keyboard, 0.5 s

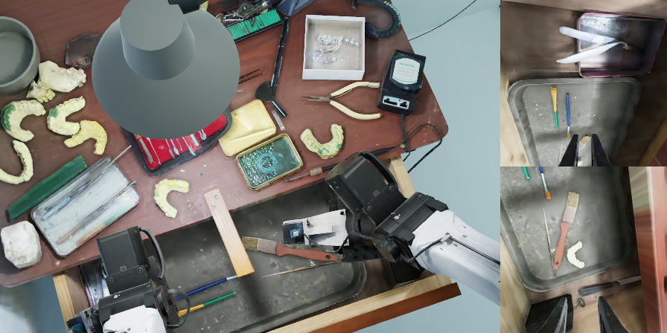R 133 1065 184, -28 95 15, -10 -18 98, 32. L -152 1089 85, -5 98 18, -39 -19 90, 14. Camera 1065, 0 97 25, 100 0 0

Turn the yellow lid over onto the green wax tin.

R> a22 r65 w41 k1 e17 j4 x12 L> a36 r101 w15 i8 j3 z19
